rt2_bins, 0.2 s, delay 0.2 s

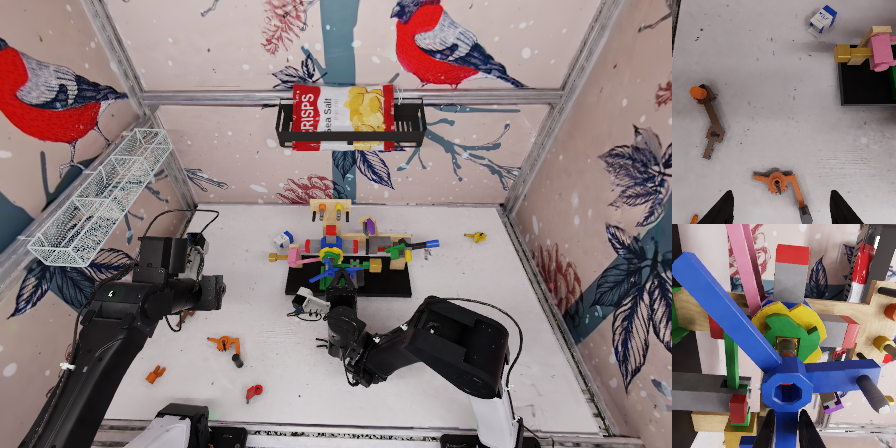R 338 6 153, 100 1 1, -1 7 100, 14. L 249 293 216, 60 -1 -80, 0 -100 1, 59. Camera -120 -6 802, 70 4 -72, 3 -100 -2

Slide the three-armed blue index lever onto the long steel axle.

0 130 128 129 129 127 128 255 128 128 128 128 128 128 89
